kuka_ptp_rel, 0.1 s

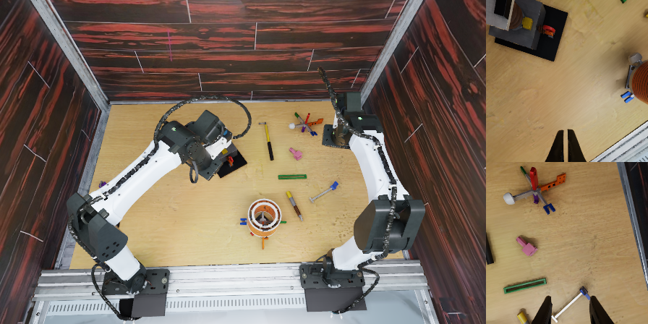R joints -1 92 86 -57 7 8, 390 -336 209, 45 -15 -88, -20 -98 6, 33. L joints -40 98 99 -74 0 2, 286 68 216, 21 -18 -96, -67 -75 -1, 7. Camera -108 -8 936, 50 -3 -86, -3 -100 1

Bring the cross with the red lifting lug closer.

R: PTP_REL {A1 0.65, A2 2.05, A3 0.79, A4 1.88, A5 0.88, A6 1.14}
R: GRIP(34.1)
L: PTP_REL {A1 1.91, A2 -1.22, A3 -0.95, A4 0.00, A5 0.01, A6 0.10}
L: GRIP(6.5)
